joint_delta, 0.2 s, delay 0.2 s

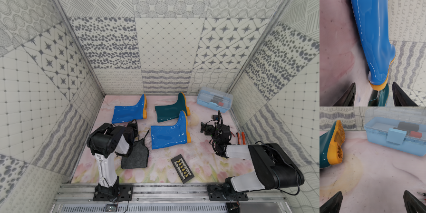R joints 5 89 21 44 6 2, 386 -289 83, 91 -3 -41, -3 -100 1, 92. L joints -13 117 25 74 -11 -92, 413 242 41, 95 -4 -30, 30 -3 95, 56. Camera -43 64 801, 63 -1 -77, 0 -100 1

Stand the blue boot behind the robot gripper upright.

L502525517500499491501
